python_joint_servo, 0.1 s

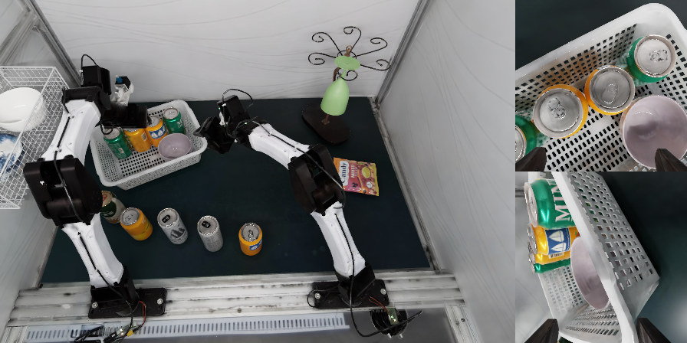R joints 34 134 113 -19 -26 68, 472 112 127, 31 75 -58, -20 -55 -81, 55. L joints 4 117 111 -55 11 8, 506 319 182, 50 -15 -85, -13 -99 10, 82. Camera -151 -40 892, 54 -2 -84, -4 -100 0
right.servo_j([0.597, 2.336, 1.966, -0.330, -0.450, 1.194])
right.gripper.move(0.055)
left.servo_j([0.076, 2.038, 1.938, -0.956, 0.191, 0.135])
left.gripper.move(0.082)

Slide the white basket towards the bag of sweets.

right.servo_j([0.622, 2.385, 2.008, -0.409, -0.438, 1.203])
right.gripper.move(0.056)
left.gripper.move(0.083)
